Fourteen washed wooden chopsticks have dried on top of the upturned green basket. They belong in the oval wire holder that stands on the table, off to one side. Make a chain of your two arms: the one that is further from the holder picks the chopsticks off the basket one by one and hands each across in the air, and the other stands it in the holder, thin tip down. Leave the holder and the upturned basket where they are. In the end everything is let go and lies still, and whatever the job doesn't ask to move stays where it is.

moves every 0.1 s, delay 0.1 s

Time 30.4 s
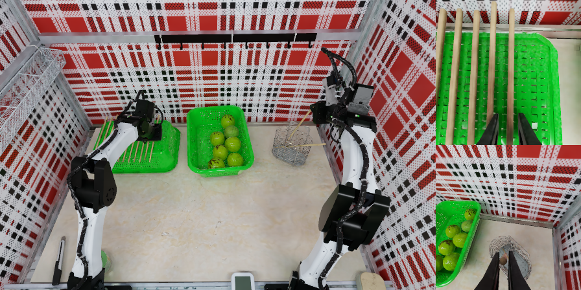C550 R578647416475548584597512522008 L427699430498583556600501503020

R492536518499497505493 L502504504
R491532515499497505493 L502504503
R490531513499497505493 L501504503
R490524509499497504523 L501504503499501500480
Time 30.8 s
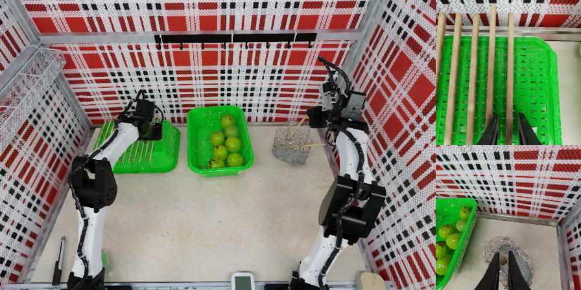C550 R579656420474549583597515521008 L427699431498583556600501503020

R490517506499497504523 L501504502499501500480
R489512504500497503518 L502504501499501500494
R490511503499497503500 L501504499
R489512503499497503500 L501504499
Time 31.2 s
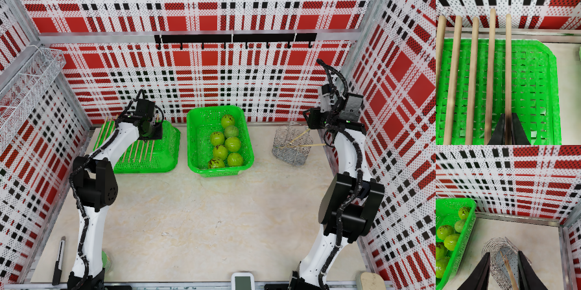C550 R579658422474548584596516521029 L427699432498582557600501503006

R489512502498497503500 L501504498
R491497500498497503500 L501493497500501500496
R496480498498498503500 L500482497502501500496
R478470491495496507500 L506466490508504501496
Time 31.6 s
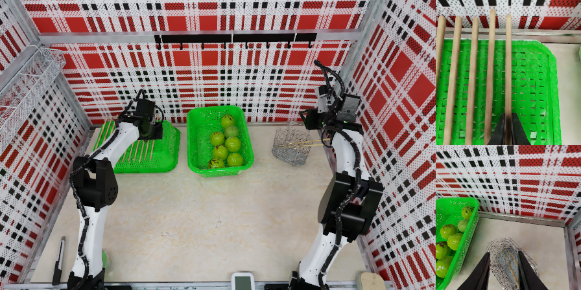C550 R576659422471548582595518524030 L427699432498582557600501503006

R457464485492494510500 L512449483513508502496
R436475478487492514500 L522442471519514503496
R424482473484491516500 L533433470525519503496
R424483470483492517500 L540428472531522502496
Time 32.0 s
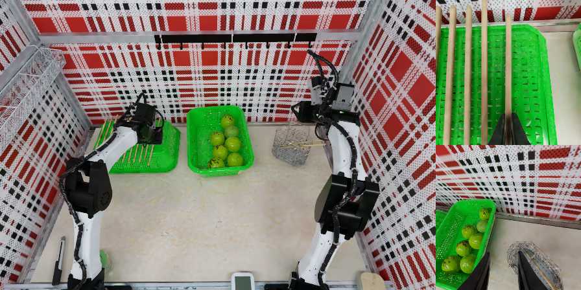C550 R563652421461550577592528529030 L430697424500581558600504495006

R428477468484493516500 L542426478534523501496
R431470469486494516500 L540428478535523500496
R431468469486494516500 L539430477535523500496
R431469469486494517500 L540430474534523500496
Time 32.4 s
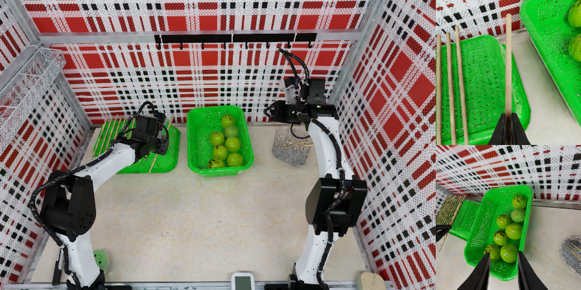C550 R537651415445555563582547531030 L442687412512568572596511474006

R431472469485494517500 L541429473534523500496
R432476471484494517500 L541429471534524500496
R432478473484494517500 L540430468534524500496
R438482477484494516500 L537434468532522500496
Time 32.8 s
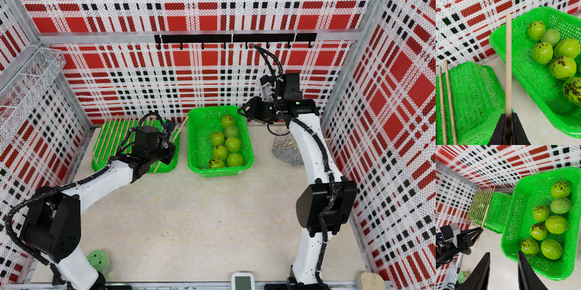C550 R513643406431552550570564531030 L454678402529552580587521455006

R443488481484495514500 L534437469530521499496
R458493487486496511500 L527443475526517498496
R470494490489498508500 L519449480522513497496
R486494494493500505500 L511456487517508497496
